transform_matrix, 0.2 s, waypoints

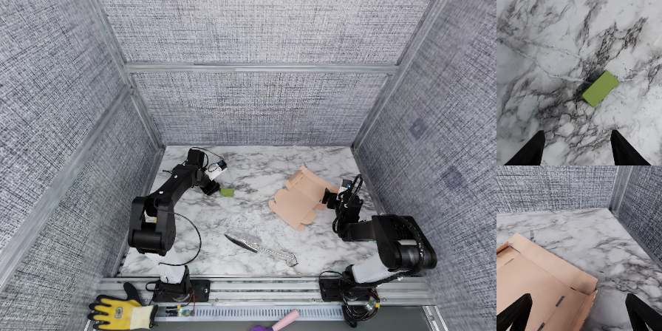R 373 -346 83, 91 -21 -35, -21 -98 3, 93. L 408 218 101, 41 -30 -86, -77 -62 -15, 64. Camera -126 64 882, 63 -1 -77, -1 -100 0
right matrix: 0.346 -0.208 0.915 0.373 -0.043 -0.978 -0.206 -0.346 0.937 0.031 -0.347 0.083; gripper: 0.093
left matrix: 0.497 -0.767 0.405 0.408 -0.723 -0.624 -0.296 0.218 0.480 -0.145 -0.865 0.101; gripper: 0.064

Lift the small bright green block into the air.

left matrix: 0.304 -0.940 0.156 0.399 -0.935 -0.326 -0.141 0.191 0.183 -0.102 -0.978 0.089
